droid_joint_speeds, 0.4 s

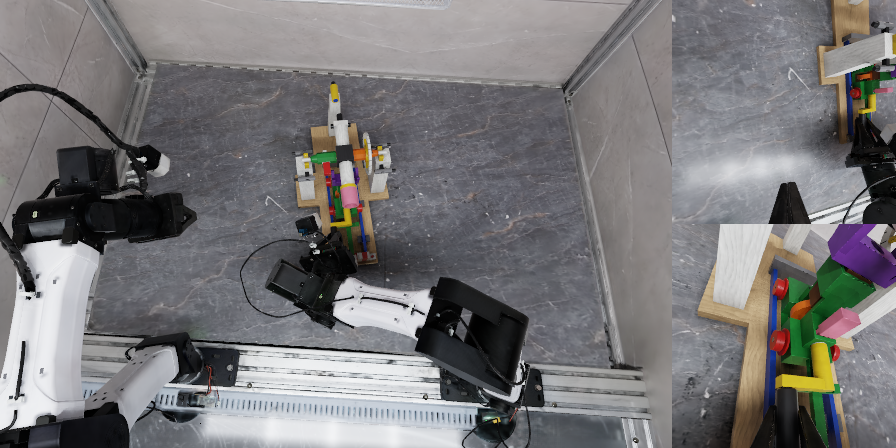R joints 70 117 66 -16 58 33, 275 26 50, 86 -11 -50, 15 -88 45, 15. L joints 12 66 63 -68 25 -2, 249 285 198, 39 -35 -85, 8 -91 41, 0. Camera 23 20 829, 34 1 -94, 6 -100 1

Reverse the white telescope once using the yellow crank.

[0.14, -0.04, -0.05, -0.20, 0.04, 0.25, 0.87, 0.00, 0.00, 0.00, 0.00, 0.00, 0.00, 1.00]
